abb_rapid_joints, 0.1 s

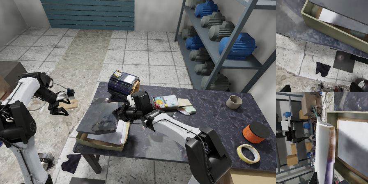R joints 34 98 65 0 -33 66, 344 45 182, 28 85 -45, -7 -45 -89, 14. L joints 15 124 112 -83 27 93, 407 330 124, 5 -45 -89, -98 -20 5, 82. Camera -71 -63 801, 67 -1 -74, 2 -100 2
T_ROB_R: MoveAbsJ [34.4,97.8,65.2,0.2,-32.7,66.1], vmax, fine, tool0;
T_ROB_R: g_MoveTo 14.1;
T_ROB_L: MoveAbsJ [14.9,123.8,112.0,-82.7,26.7,93.5], vmax, fine, tool0;
T_ROB_L: g_MoveTo 82.4;

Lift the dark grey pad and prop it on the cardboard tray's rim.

T_ROB_R: MoveAbsJ [34.4,98.5,64.9,0.7,-33.5,65.6], vmax, fine, tool0;
T_ROB_R: g_MoveTo 0.0;
T_ROB_L: MoveAbsJ [13.2,128.3,115.6,-87.2,24.6,105.8], vmax, fine, tool0;
T_ROB_L: g_MoveTo 88.8;
